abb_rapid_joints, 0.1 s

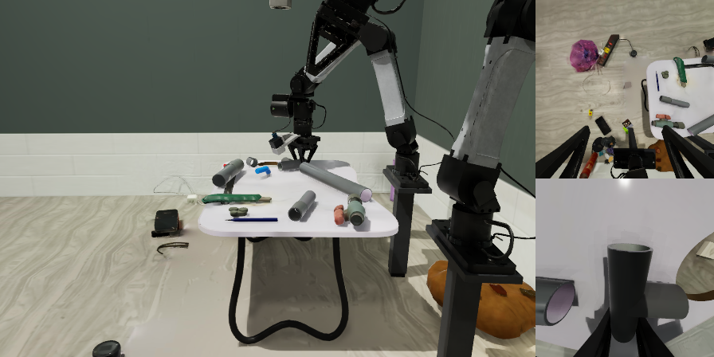R joints -27 107 65 -48 0 -63, 286 -372 15, -1 0 -100, 59 -81 0, 30. L joints 12 76 98 -83 5 10, 275 275 315, 47 1 -88, 1 -100 -1, 95. Camera 294 938 319, 7 -96 -26, -100 -8 0
T_ROB_R: MoveAbsJ [-26.7,107.4,64.6,-47.6,0.5,-62.9], vmax, fine, tool0;
T_ROB_R: g_MoveTo 29.8;
T_ROB_L: MoveAbsJ [12.3,76.3,97.7,-83.5,5.3,10.5], vmax, fine, tool0;
T_ROB_L: g_MoveTo 94.6;

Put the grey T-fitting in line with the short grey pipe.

T_ROB_R: MoveAbsJ [-26.8,104.4,68.2,-54.4,0.5,-63.0], vmax, fine, tool0;
T_ROB_R: g_MoveTo 0.0;
